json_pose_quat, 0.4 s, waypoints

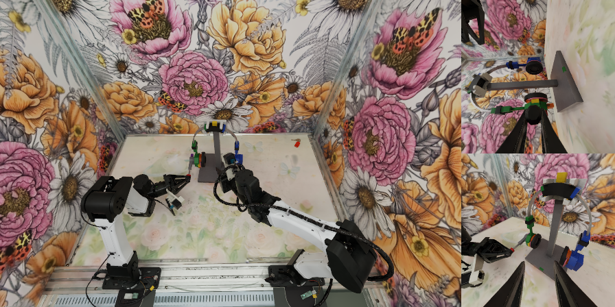R 323 -36 249, 84 49 -22, 50 -86 0, 44. L 363 135 108, 43 -90 -3, 3 5 -100, 20. Camera -140 -58 887, 64 -1 -77, -1 -100 0
{"right": {"position": [0.323, -0.036, 0.249], "rotation": [0.161, -0.754, -0.204, -0.603], "gripper": 0.044}, "left": {"position": [0.363, 0.135, 0.108], "rotation": [0.168, -0.140, 0.704, -0.676], "gripper": 0.020}}

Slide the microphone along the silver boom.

{"right": {"rotation": [0.161, -0.753, -0.205, -0.604]}, "left": {"position": [0.389, 0.133, 0.105], "rotation": [0.168, -0.142, 0.704, -0.675], "gripper": 0.018}}
